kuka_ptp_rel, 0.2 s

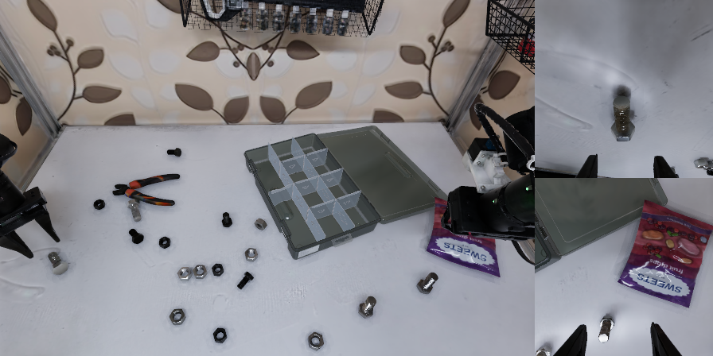R joints -8 74 58 -50 1 0, 296 -345 142, 40 -6 -91, -14 -99 0, 49. L joints 18 122 97 -84 9 -20, 324 390 64, -24 -25 -94, 66 -75 3, 41. Camera 10 -13 571, 68 -2 -74, -3 -100 0

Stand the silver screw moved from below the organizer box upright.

R: GRIP(49.4)
L: PTP_REL {A1 0.01, A2 0.13, A3 -0.94, A4 1.13, A5 0.04, A6 -0.37}
L: GRIP(41.3)
